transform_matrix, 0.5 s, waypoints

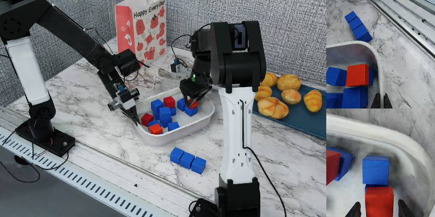R 348 -36 60, 7 19 -98, 94 -33 0, 44. L 158 64 64, -25 -74 -63, -83 50 -26, 6. Camera -366 -326 658, 67 38 -64, 49 -87 0
right matrix: 0.324 0.944 0.067 0.348 0.925 -0.331 0.185 -0.036 0.197 0.002 -0.980 0.060; gripper: 0.044
left matrix: -0.505 -0.827 -0.249 0.158 -0.454 0.499 -0.738 0.064 0.735 -0.260 -0.627 0.064; gripper: 0.006

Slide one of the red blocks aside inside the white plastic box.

right matrix: 0.314 0.947 0.067 0.349 0.928 -0.321 0.191 -0.034 0.202 0.002 -0.979 0.053
left matrix: -0.515 -0.821 -0.246 0.158 -0.450 0.503 -0.738 0.063 0.730 -0.270 -0.628 0.065; gripper: 0.001
